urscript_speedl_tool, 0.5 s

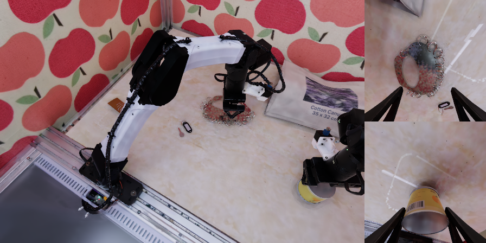R 366 623 218, 0 100 3, 100 0 -4, 74. L 162 628 491, 7 100 1, -10 2 -99, 91. Camera 696, -1 83 56, 100 1 0

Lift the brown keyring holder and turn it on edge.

speedl(in_tool([0.001, -0.002, 0.023, 0.01, 0.01, 0.01]), a=5) # right
rq_move(162) # right
speedl(in_tool([0.001, -0.001, 0.001, 0.00, 0.01, 0.00]), a=5) # left
rq_move(1) # left
